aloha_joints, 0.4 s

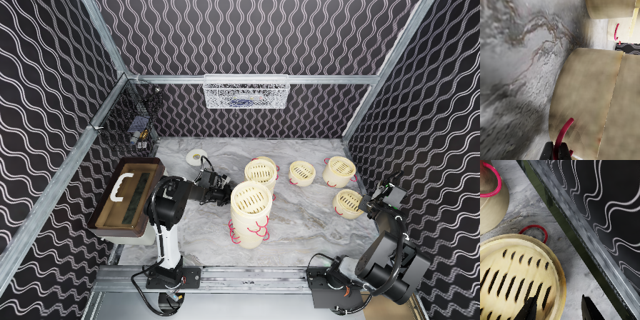R joints -38 73 40 -18 -4 -4, 267 -504 98, 52 -34 -78, -54 -84 0, 38. L joints -10 114 50 8 56 -40, 332 64 27, 8 -88 -47, 7 -47 88, 6. Camera -115 57 895, 62 0 -79, 0 -100 0
[-0.174, 1.987, 0.878, 0.137, 0.969, -0.694, 0.07, -0.665, 1.265, 0.701, -0.320, -0.069, -0.077, 0.40]

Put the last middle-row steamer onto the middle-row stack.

[-0.174, 1.987, 0.878, 0.137, 0.969, -0.694, 0.05, -0.674, 1.269, 0.695, -0.304, -0.083, -0.088, 0.42]
